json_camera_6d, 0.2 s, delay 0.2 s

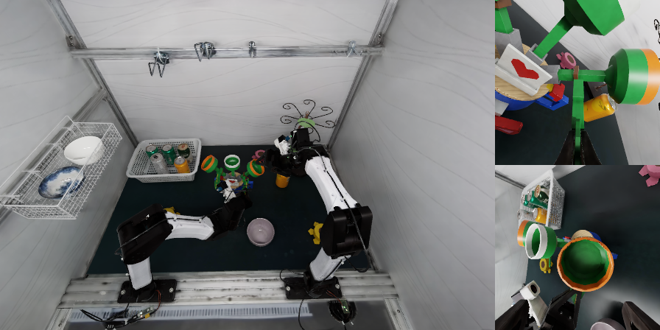R 77 4 820, -68 15 72, 72 35 60, 87. L -11 112 870, 28 -54 79, 69 -46 -56, 3. Camera 882, 0 -65 -76
{"right": {"position": [0.077, 0.004, 0.820], "rotation": [0.159, -0.925, 0.346, 0.718, 0.349, 0.602], "gripper": 0.087}, "left": {"position": [-0.011, 0.112, 0.870], "rotation": [-0.670, -0.702, -0.243, 0.686, -0.459, -0.565], "gripper": 0.003}}

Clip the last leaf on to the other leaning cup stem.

{"right": {"position": [0.076, -0.004, 0.841], "rotation": [0.040, -0.943, 0.329, 0.753, 0.245, 0.610], "gripper": 0.089}, "left": {"position": [-0.008, 0.100, 0.871], "rotation": [-0.696, -0.685, -0.215, 0.648, -0.472, -0.597], "gripper": 0.000}}
